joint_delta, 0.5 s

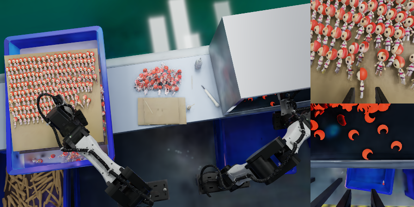R joints -60 99 59 -37 -23 -57, 227 -428 54, 45 1 -89, 0 -100 -2, 26. L joints 39 89 66 -34 9 16, 325 393 151, 52 21 -83, 35 -94 -2, 27. Camera 29 110 1413, 23 -3 -97, -15 -99 0

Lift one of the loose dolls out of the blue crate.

R499506511497492501499 L504502497510511503499
